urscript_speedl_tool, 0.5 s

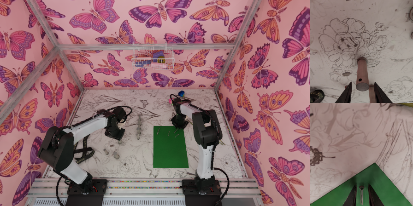R 156 867 481, 0 100 -1, 77 0 -64, 18. L -233 811 382, 1 100 1, 95 0 -32, 34. Camera 882, 0 78 63, 100 1 0

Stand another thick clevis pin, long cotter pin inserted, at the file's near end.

speedl(in_tool([0.000, 0.000, 0.000, 0.00, 0.00, 0.00]), a=5) # right
rq_move(255) # right
speedl(in_tool([0.001, 0.000, 0.001, 0.00, 0.00, 0.00]), a=5) # left
rq_move(255) # left
